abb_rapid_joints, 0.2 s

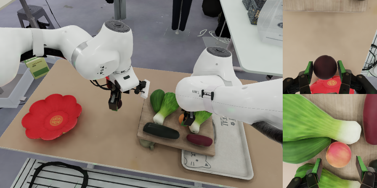R joints 14 -2 11 -133 8 133 111, 461 -179 90, 0 12 -99, -100 1 0, 66. L joints -36 2 0 -117 6 115 51, 444 101 153, 0 11 -99, -100 0 0, 51. Camera -1 -71 744, 65 10 -75, 16 -99 0
T_ROB_R: MoveAbsJ [14.3,-2.3,10.7,-132.8,8.4,132.8,110.8], vmax, fine, tool0;
T_ROB_R: g_MoveTo 66.1;
T_ROB_L: MoveAbsJ [-35.8,1.9,-0.1,-116.8,5.7,115.0,50.9], vmax, fine, tool0;
T_ROB_L: g_MoveTo 50.7;

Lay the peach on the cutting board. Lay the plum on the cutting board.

T_ROB_R: MoveAbsJ [13.8,-5.9,10.0,-130.3,8.4,126.5,110.5], vmax, fine, tool0;
T_ROB_R: g_MoveTo 68.4;
T_ROB_L: MoveAbsJ [-36.0,3.3,-0.8,-114.6,5.7,114.1,50.1], vmax, fine, tool0;
T_ROB_L: g_MoveTo 10.2;
